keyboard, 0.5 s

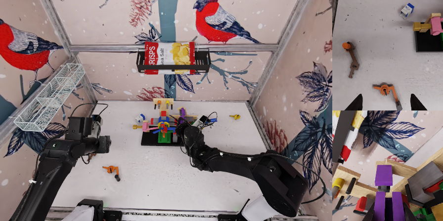R 67 593 503, -16 14 98, 57 82 -2, 30. L -288 584 378, 2 79 61, 100 0 -3, 60. Camera 802, -1 72 70, 100 2 0

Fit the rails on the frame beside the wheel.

R> r1 x11
